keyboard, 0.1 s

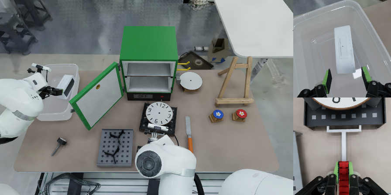R 24 827 269, 7 91 41, 98 0 -18, 21. L -473 765 561, 12 79 61, 97 2 -23, 65. Camera 867, -1 83 56, 100 1 0

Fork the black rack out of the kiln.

R> f3 s1 x21
